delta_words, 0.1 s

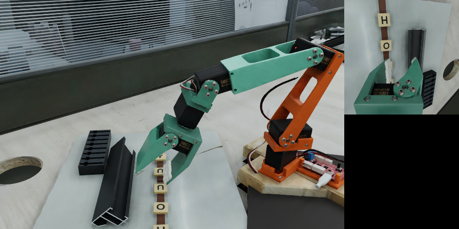R -25 235 349, -45 89 -3, -89 -45 -3, 28. Camera 298, 0 42 91, 100 1 0

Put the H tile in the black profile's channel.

R right 4 down 5 near 32 tipnear 2 ccw 1 tipright 6 close 1
